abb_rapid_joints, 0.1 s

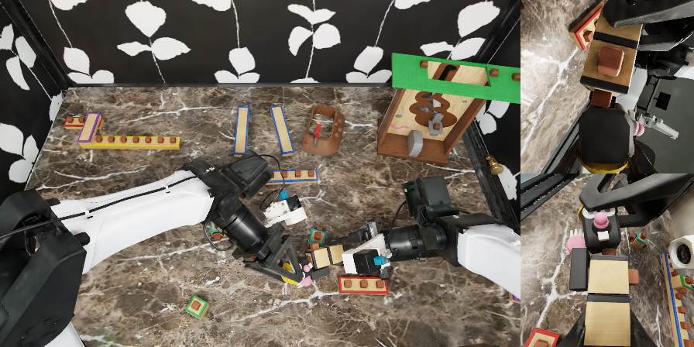R joints 8 79 34 -29 -58 -101, 210 -132 98, 4 86 -51, 89 21 41, 31. L joints -43 106 71 -46 57 -16, 162 -39 123, -51 -67 -54, -25 -49 84, 39. Camera 1 5 712, 53 1 -85, 0 -100 -1
T_ROB_R: MoveAbsJ [7.6,79.0,33.5,-28.7,-58.0,-100.7], vmax, fine, tool0;
T_ROB_R: g_MoveTo 31.1;
T_ROB_L: MoveAbsJ [-42.7,106.2,70.9,-46.0,56.5,-15.5], vmax, fine, tool0;
T_ROB_L: g_MoveTo 38.9;

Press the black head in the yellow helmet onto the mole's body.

T_ROB_R: MoveAbsJ [7.6,78.7,33.5,-28.0,-57.8,-99.9], vmax, fine, tool0;
T_ROB_R: g_MoveTo 0.0;
T_ROB_L: MoveAbsJ [-43.0,106.0,70.8,-44.6,56.4,-15.3], vmax, fine, tool0;
T_ROB_L: g_MoveTo 0.0;
